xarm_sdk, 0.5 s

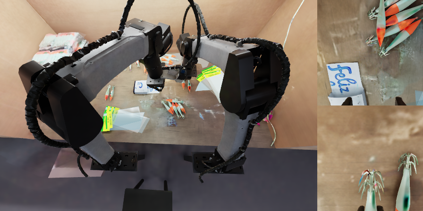R 417 -105 47, 11 0 -99, -2 -100 0, 13. L 314 21 143, 2 -16 -99, -99 9 -4, 42. Camera 29 6 568, 40 4 -91, 2 -100 -4
right.set_servo_cartesian([416.7, -105.0, 47.1, -179.8, -6.3, -1.1])
right.set_gripper_position(119)
left.set_servo_cartesian([314.0, 21.2, 143.3, -177.9, -9.1, -95.7])
left.set_gripper_position(382)

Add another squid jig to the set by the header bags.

right.set_servo_cartesian([420.1, -108.3, 49.8, -180.1, -6.8, -1.6])
right.set_gripper_position(0)
left.set_servo_cartesian([307.2, 16.0, 128.8, -180.3, -8.9, -97.1])
left.set_gripper_position(388)
